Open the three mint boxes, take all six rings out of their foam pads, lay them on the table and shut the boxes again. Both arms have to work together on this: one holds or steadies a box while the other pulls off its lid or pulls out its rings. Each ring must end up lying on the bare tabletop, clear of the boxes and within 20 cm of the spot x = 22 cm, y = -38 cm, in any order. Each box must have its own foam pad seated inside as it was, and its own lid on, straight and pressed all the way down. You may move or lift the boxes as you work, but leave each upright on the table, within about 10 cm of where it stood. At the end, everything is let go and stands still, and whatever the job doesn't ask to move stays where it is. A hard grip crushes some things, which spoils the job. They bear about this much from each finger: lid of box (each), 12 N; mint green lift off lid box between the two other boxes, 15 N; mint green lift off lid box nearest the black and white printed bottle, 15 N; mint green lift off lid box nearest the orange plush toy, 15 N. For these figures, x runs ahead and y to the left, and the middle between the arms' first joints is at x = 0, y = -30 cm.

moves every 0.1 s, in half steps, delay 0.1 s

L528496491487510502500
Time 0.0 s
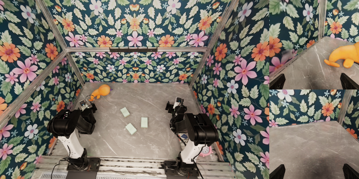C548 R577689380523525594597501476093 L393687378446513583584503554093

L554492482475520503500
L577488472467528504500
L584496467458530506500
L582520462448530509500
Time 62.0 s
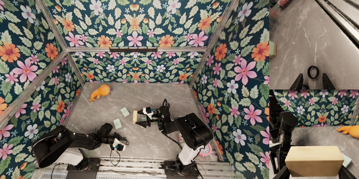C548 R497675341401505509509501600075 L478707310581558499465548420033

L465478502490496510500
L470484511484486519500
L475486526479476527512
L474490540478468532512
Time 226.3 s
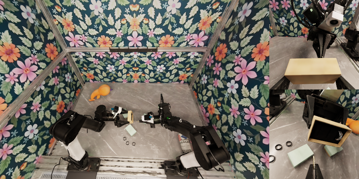C548 R504682336408537510498469595001 L487675342600505499499498400076

R534564451536494460500
R534562451536494460500
R535564454536494460500
R537564456538494460500
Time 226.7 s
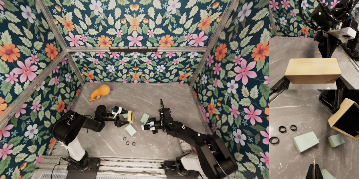C548 R509690329416552518488450586001 L487675342600505499499498400076

R536562458538494458500
R536560460538496458500
R535558464538496460500
R532560471533498463500
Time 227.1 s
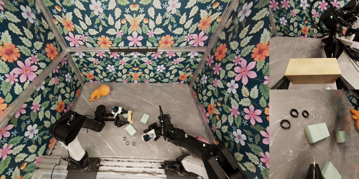C548 R512697323426562527474437574001 L487675342600505499499498400076

R528556483530500469500
R520540493522500480500
R514530501514502488500
R507524503509502494500
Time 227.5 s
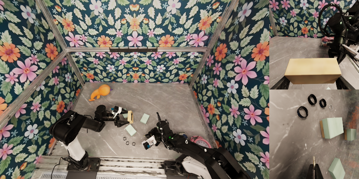C548 R515704321434567533466433566001 L487675342600505499499498400076

R502530498505500497500
R503526493
R503520494
R501516496
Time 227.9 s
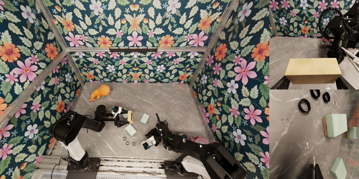C548 R515707322435567535466433566001 L487675342600505499499498400076

R499522494
R500528492
R502522490
R504512491
